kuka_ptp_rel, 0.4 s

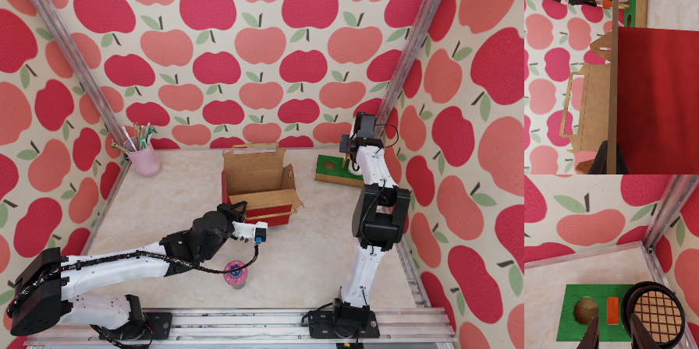R joints -10 116 103 -27 2 2, 563 -415 202, 74 -17 -65, -22 -97 0, 27. L joints -62 78 47 12 -32 76, 274 -18 232, 84 -47 -27, -25 9 -96, 3. Camera -139 -82 861, 65 1 -76, -1 -100 -2

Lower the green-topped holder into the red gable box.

R: PTP_REL {A1 0.00, A2 0.07, A3 0.01, A4 0.10, A5 0.00, A6 0.00}
R: GRIP(27.3)
L: PTP_REL {A1 -0.48, A2 1.07, A3 -0.99, A4 2.71, A5 -0.57, A6 -0.23}
L: GRIP(0.0)
